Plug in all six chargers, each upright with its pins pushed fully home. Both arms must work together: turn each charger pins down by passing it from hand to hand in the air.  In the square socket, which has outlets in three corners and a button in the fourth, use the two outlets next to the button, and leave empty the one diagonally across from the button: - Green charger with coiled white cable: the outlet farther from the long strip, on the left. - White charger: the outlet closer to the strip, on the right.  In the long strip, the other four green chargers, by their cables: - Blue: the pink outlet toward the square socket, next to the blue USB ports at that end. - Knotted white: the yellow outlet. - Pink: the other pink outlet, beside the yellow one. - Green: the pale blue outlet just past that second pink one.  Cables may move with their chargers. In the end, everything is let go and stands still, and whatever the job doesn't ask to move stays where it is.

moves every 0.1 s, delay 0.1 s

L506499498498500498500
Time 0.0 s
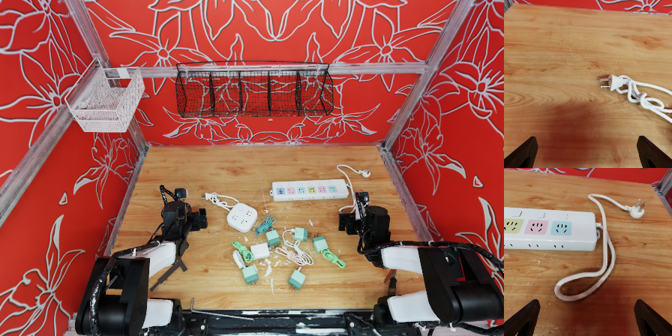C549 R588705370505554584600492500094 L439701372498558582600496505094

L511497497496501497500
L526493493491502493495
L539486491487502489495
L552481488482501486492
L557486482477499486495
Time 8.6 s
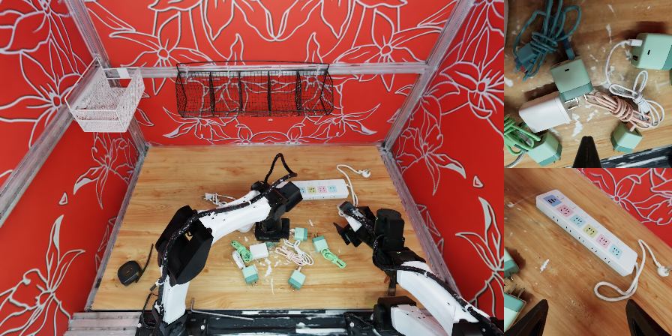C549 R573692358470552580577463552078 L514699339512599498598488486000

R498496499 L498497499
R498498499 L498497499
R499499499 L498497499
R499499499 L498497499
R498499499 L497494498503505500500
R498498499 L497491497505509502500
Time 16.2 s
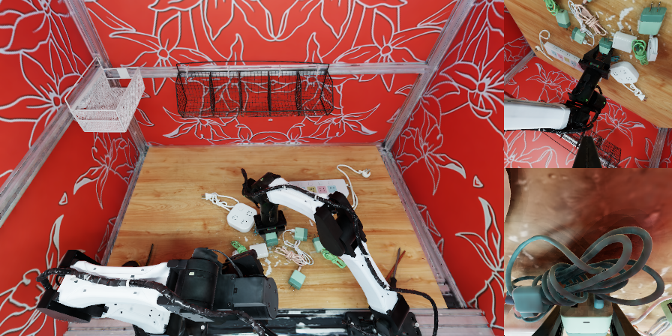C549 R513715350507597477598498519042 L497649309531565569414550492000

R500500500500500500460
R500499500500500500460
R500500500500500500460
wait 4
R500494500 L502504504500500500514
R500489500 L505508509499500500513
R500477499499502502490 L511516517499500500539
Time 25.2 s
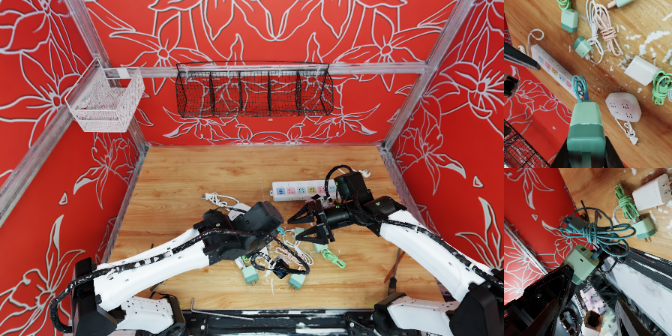C549 R525661330409541493541584464057 L507665333536580548429557458028

R510497508558492506500 L516495492447486478490
R509495510559492506500 L518493490446486477490
R508492511560492506500 L518491490446486476490
R508492510561492506500 L519488489446487476490
R508490509561492506500 L520485490445486475490
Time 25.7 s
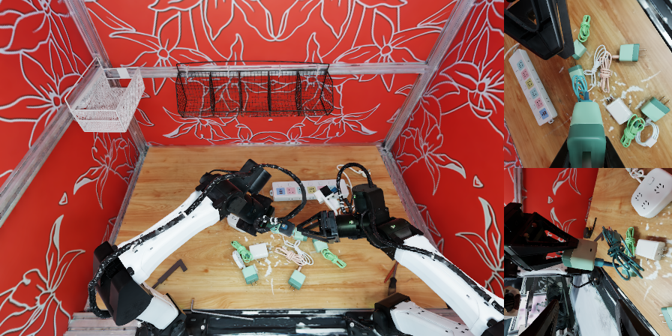C549 R530661330406533510534589529057 L510663337551586508456533417028

R508488507561491507500 L521482491445486474490
R507486505558491507500 L520480492447487475490
R506485503555490507500 L519477493450488475490
R503486501545491506500 L517477494459491479490
R502486500536493504500 L515478494468494482490
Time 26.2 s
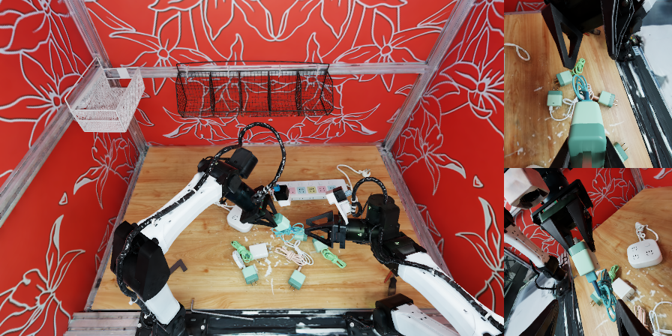C549 R534661333403517520526555580057 L514662338572566477480488403028

R500490499523494503500 L512483495478497487490
R499494499514496502500 L509489495485499490490
R499498499507497501500 L506493496489500493490
R499501499503498500500 L504496497491501495490
R499503500 L503496497492501495490
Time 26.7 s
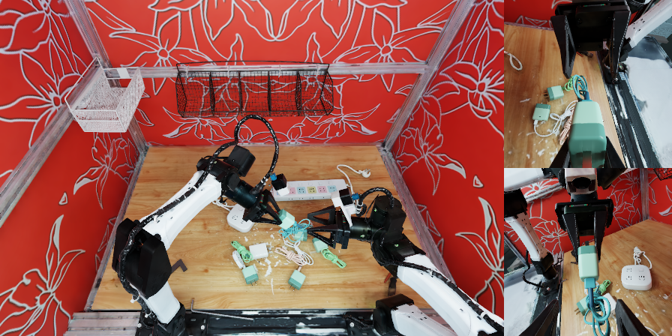C549 R535657333402509518520533592057 L517658337579554471483474405028

R499503500 L503496498493501495490
R499503501 L503497498494501496490
R499503501 L502498498495501497490
R499502500 L502498498497501498490
L501498498
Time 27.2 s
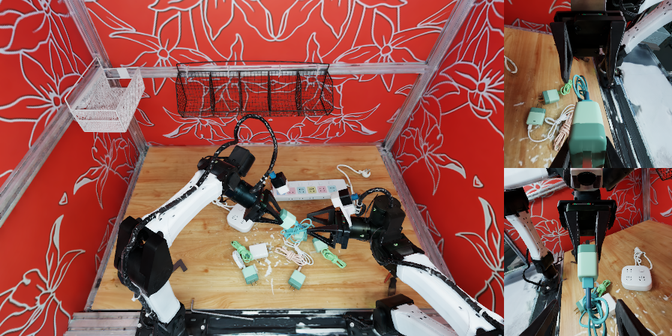C549 R534657333402509517519532593057 L517657337580550468482469407028

L500499499
hold
hold
hold
R497499501499501501500
R494499502
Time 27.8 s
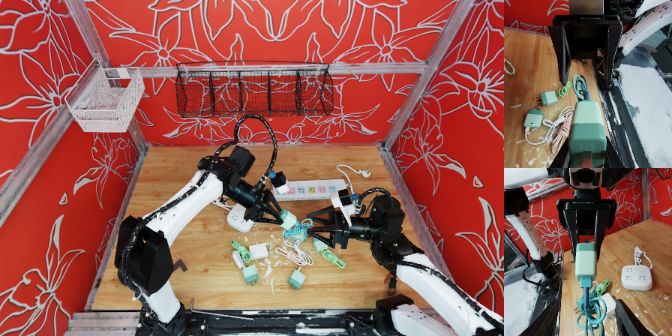C549 R534657333402509517519532593057 L518657337581548467481468407028

R487498503499501502500
R480497505
R477497507499502502500
R477496509499503502500
R480495511500504502500
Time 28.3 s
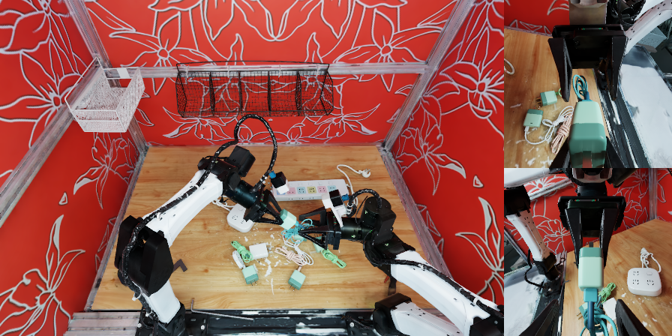C549 R528658333401509514516534593057 L518657337581549467481467407028

R481493511501504502500
R486491511502505502500
R489489510503504502500
R494486509503504503500
R496486508503503502500
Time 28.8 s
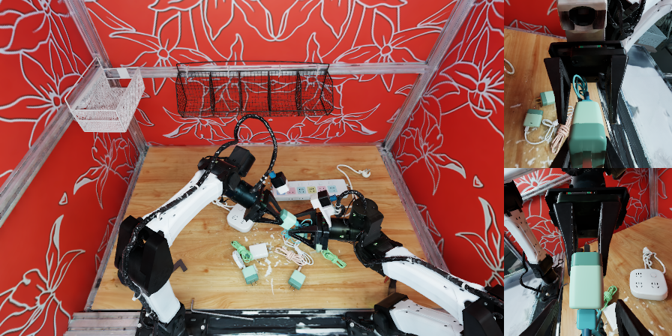C549 R522661334402509516518535592057 L518657337581549467481467407028

R497486506503502502500
R497487505503502502500
R497487505502502502500
R497487504502502502500
R497489504502501502500
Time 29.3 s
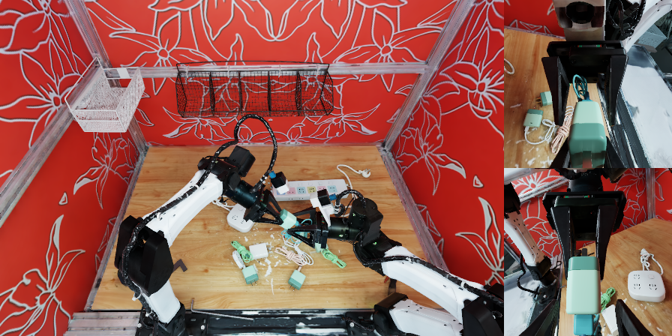C549 R522660335402509517519535592057 L518657337581549467481467407028

R498493503
R499497501
hold
hold
hold
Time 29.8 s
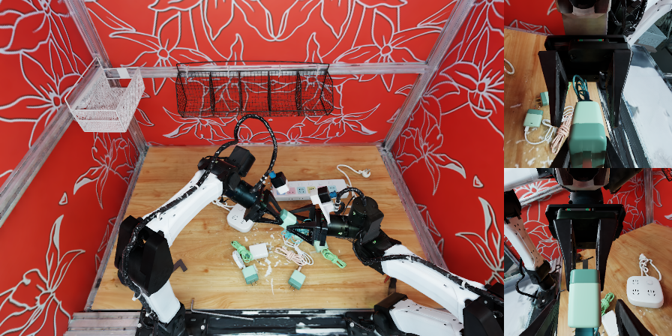C549 R521657336402507518519534592057 L518657337581549467481467407028

R500500500500500500460
R500500500500500500460
R500500500500500500462
R501500500500500500474
R501500500500500500474
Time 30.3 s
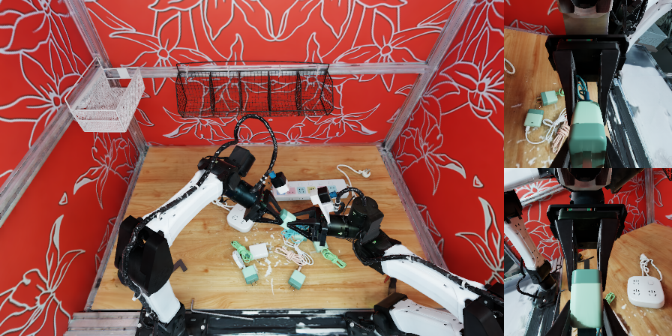C549 R521657336402507518519534592027 L518657337581549467481468407028

R500500501500500500474
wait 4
L500499500500500500517
L500499500500500500517
L500499500500500500516
hold
hold
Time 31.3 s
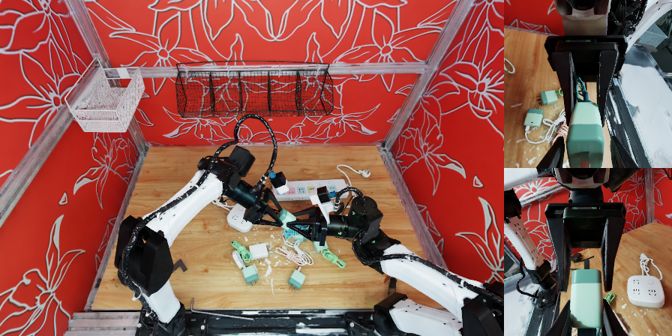C549 R521658336402507518519534592027 L517657337581549467482468407044

hold
L496497502
L491495503
L480489508
L470484511
R502501503496502500490 L464482512502501499500
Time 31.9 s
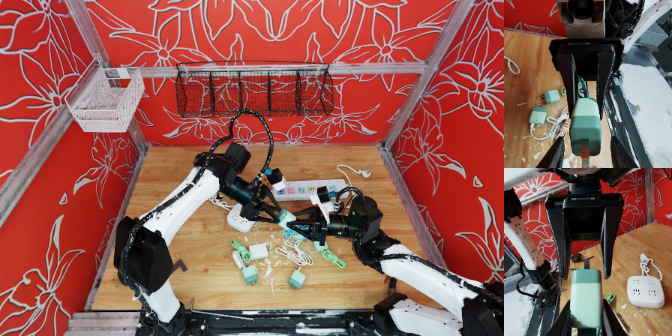C549 R521658336402507518519534592027 L514653339581549469482470406044

R503503507492504500490 L463484509503502498500
R506507517482510500490 L471490502503503498500
R509512526472515500490 L480494498502504497500
R513518536462520499490 L490499495500504498500
R515524542455523499490 L496501496498503498500
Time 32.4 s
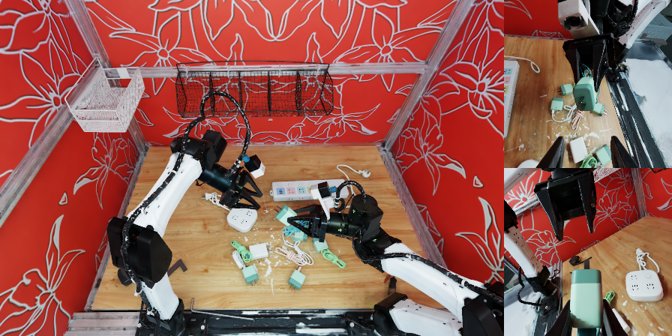C549 R522658340404509525526548584027 L502647344582551474482480404044

R516528544451525499490 L500502497497502498500
R517530543449526499490 L501503499496501498500
R518531541448526499490 L501503499496500499500
R519532540447527499490 L501503500495500499500
R519533538447527500490 L501502500496500499500
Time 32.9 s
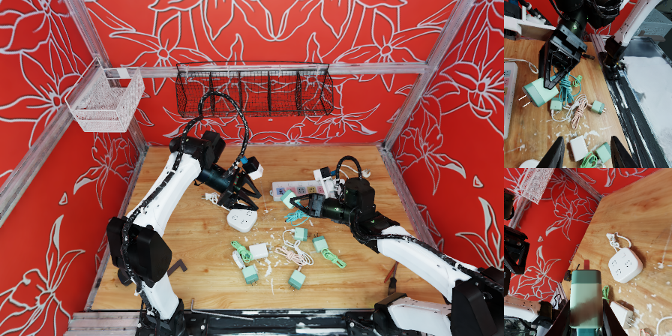C549 R527663357414529543545582535027 L501647344582551473480482404044

R519535536447526500490 L501501500496500499500
R519536534447526499490
R520535532447526499490 L500498499
R520535529447526499490
R520535526447525500490
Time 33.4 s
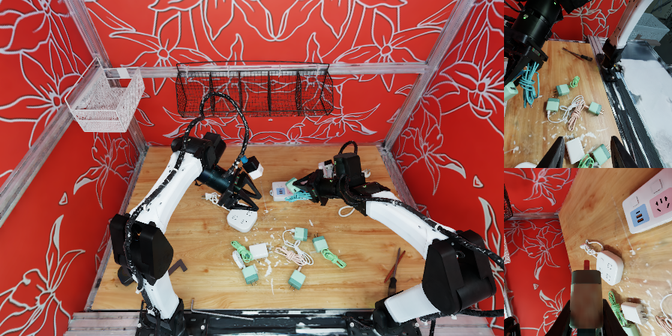C549 R533670376429555544545584469027 L501647344582549471480478405044

R520536522447525500490
R519536519447524499490
R518535515447523499490
R518533512448523499490
R517533507450521500490
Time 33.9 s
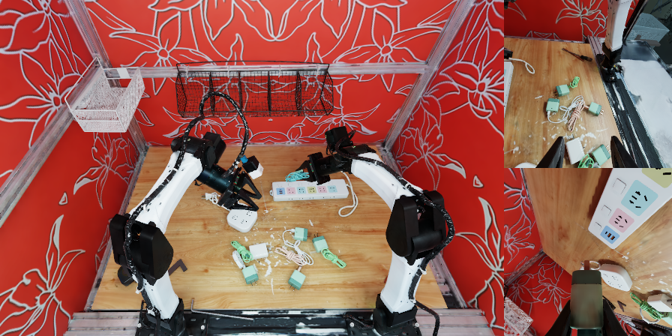C549 R538677394439574529526552419027 L501647344582549471480478405044

R516532501452520500490
R509532493458516500490
R502531487464512501490
R493530480472507501490
R488528479478504501490
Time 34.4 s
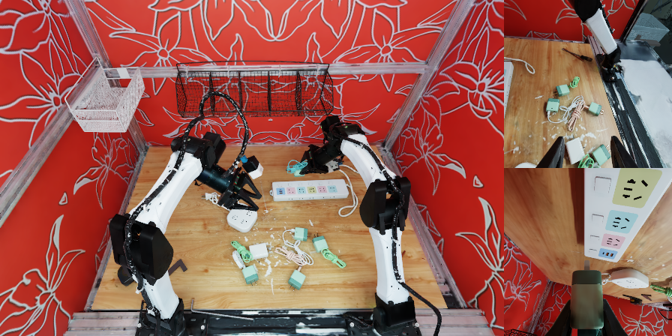C549 R542686404444582512505518402027 L501647344582549471480478405044

R488524480484502501490
R487519483488500502490
R489515484490499502490
R492515485490499502490
R495515485490499502490
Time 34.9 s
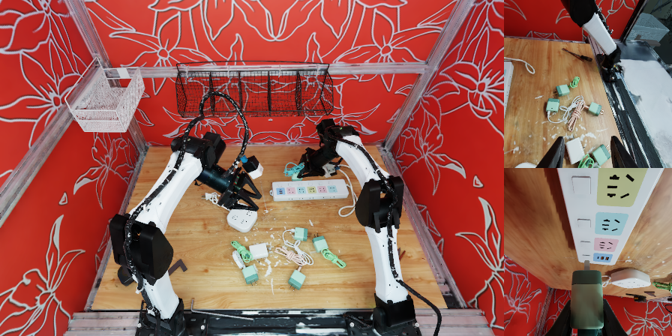C549 R540689403445583508501510401027 L501647344582549471480478405044

R495515485490499502490
R495515485490498502490
R495515485491498502490
R496514486491499501490
R497509488493499500490
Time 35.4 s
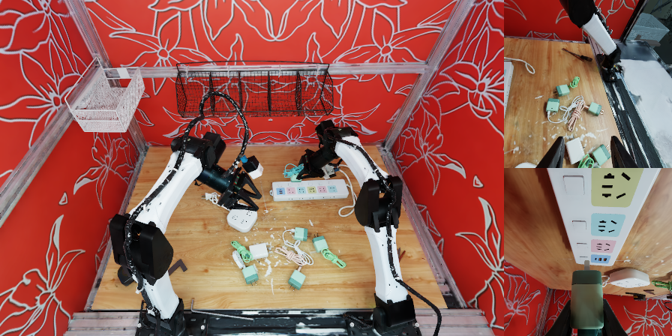C549 R539691402444582504501506400027 L501647344582549471480478405044

R498503492496499500490
R499500496
R500498499
hold
R500498501
